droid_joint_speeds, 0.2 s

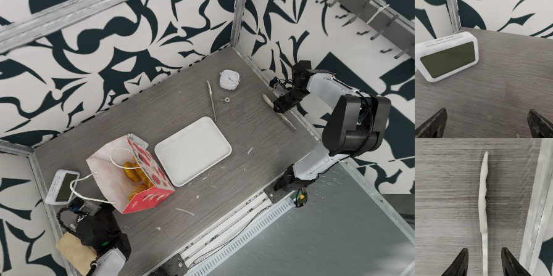R joints -36 104 69 -49 -6 -38, 283 -497 40, 13 1 -99, 2 -100 0, 41. L joints 5 91 20 48 -7 -5, 380 357 68, 90 19 -40, 22 -98 3, 92. Camera 149 -1 750, 26 -18 -95, -56 -83 0

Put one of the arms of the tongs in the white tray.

[0.01, 0.04, -0.07, 0.12, 0.01, 0.00, 0.54, 0.00, 0.00, 0.00, 0.00, 0.00, 0.00, 0.00]
